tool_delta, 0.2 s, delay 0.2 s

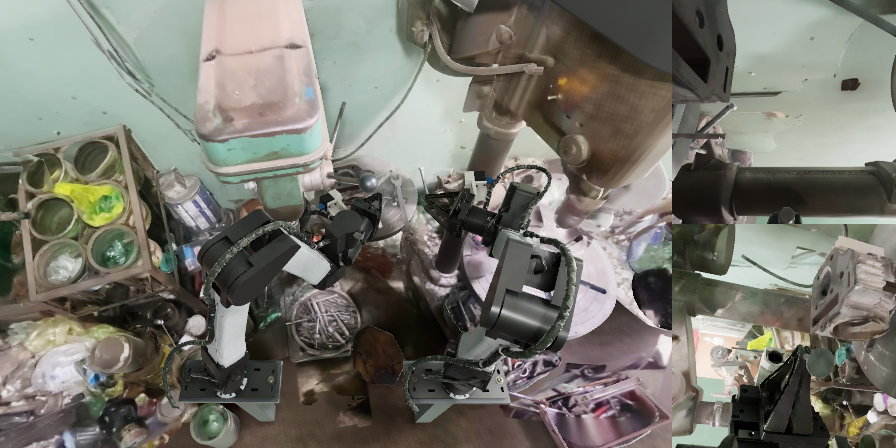R 190 686 519, -84 11 53, 21 97 13, 43. L 80 720 564, 47 8 88, 9 -100 4, 4. Camera 817, -2 83 56, 100 3 0

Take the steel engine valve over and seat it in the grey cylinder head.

R505493497502500500499 L486525500486495479496
